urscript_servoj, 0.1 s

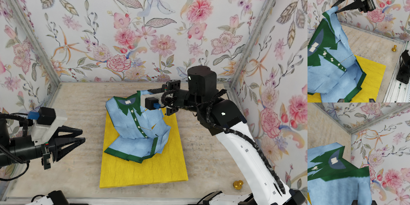R joints 30 74 95 -41 -27 -71, 277 -56 433, 50 81 -31, 55 -2 83, 12. L joints -46 51 97 -68 13 5, 107 131 447, 46 -81 -36, -87 -49 0, 24. Camera -133 -64 877, 64 0 -77, 0 -100 0
servoj([0.5322, 1.2894, 1.6546, -0.7185, -0.4673, -1.2359]) # right
rq_move(223) # right
servoj([-0.8014, 0.8852, 1.6930, -1.1896, 0.2342, 0.0825]) # left
rq_move(190) # left

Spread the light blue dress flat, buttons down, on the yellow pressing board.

servoj([0.4742, 1.3412, 1.6221, -0.7152, -0.5174, -1.2483]) # right
rq_move(234) # right
rq_move(186) # left
